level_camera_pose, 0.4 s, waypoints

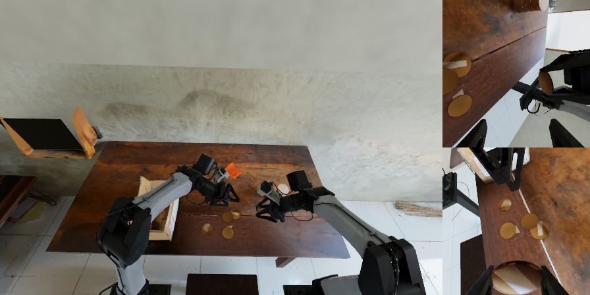R 172 716 315, -77 63 5, 30 29 91, 48. L 59 703 344, 79 59 -17, 58 -80 -11, 66. Camera 867, 2 74 67, 100 -3 0
R543679329423563505530529591048 L515676336579559483558420489066

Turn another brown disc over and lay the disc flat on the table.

R553689326440580504538524589042 L513688336559579482574438473066
